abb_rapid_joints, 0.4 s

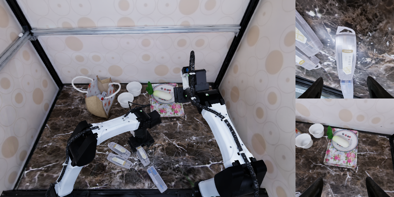R joints 10 81 86 -46 1 0, 393 -236 303, 74 12 -66, 17 -99 1, 71. L joints -56 126 106 -76 7 -83, 218 -36 69, -15 0 -99, 49 -87 -8, 72. Camera -137 -69 882, 65 0 -76, -1 -100 0
T_ROB_R: MoveAbsJ [9.9,81.1,86.0,-46.4,1.2,-0.4], vmax, fine, tool0;
T_ROB_R: g_MoveTo 70.7;
T_ROB_L: MoveAbsJ [-55.5,126.2,106.2,-75.6,7.2,-83.3], vmax, fine, tool0;
T_ROB_L: g_MoveTo 71.6;

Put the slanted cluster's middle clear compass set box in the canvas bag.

T_ROB_R: g_MoveTo 71.9;
T_ROB_L: MoveAbsJ [-55.9,126.4,103.8,-72.8,7.5,-83.5], vmax, fine, tool0;
T_ROB_L: g_MoveTo 72.1;
